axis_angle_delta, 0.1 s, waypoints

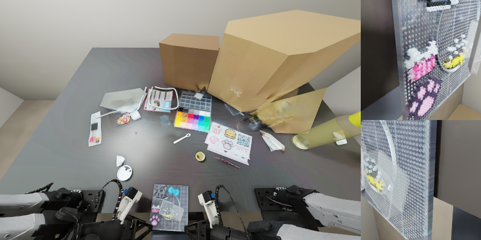R -80 -41 17, 5 73 -69, -3 -69 -73, 46. L -72 118 25, -4 -76 -65, -4 -65 76, 48. Camera 51 3 541, 50 -1 -87, -1 -100 1

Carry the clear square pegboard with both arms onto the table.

right position: 0.0 1.4 -0.5; rotation: 0.83 0.53 0.16 1.9; gripper: 4.5
left position: -0.4 -1.1 -0.7; rotation: -0.38 0.74 -0.56 1.2; gripper: 4.7
